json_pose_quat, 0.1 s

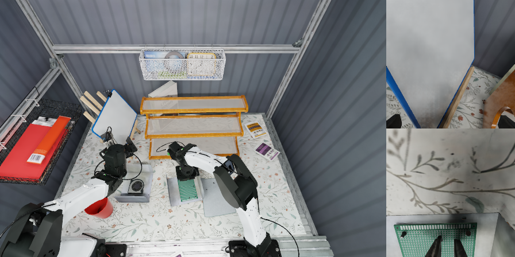R 308 -41 22, 4 -1 -100, 17 -98 2, 14. L 407 269 191, 92 29 -28, 35 -91 21, 92. Camera -79 -46 880, 63 -3 -77, -3 -100 1
{"right": {"position": [0.308, -0.041, 0.022], "rotation": [0.009, 0.996, 0.086, 0.020], "gripper": 0.014}, "left": {"position": [0.407, 0.269, 0.191], "rotation": [0.026, -0.772, -0.208, -0.600], "gripper": 0.092}}

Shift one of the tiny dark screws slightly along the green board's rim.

{"right": {"position": [0.307, -0.037, 0.027], "rotation": [0.003, 0.996, 0.086, 0.021], "gripper": 0.015}}
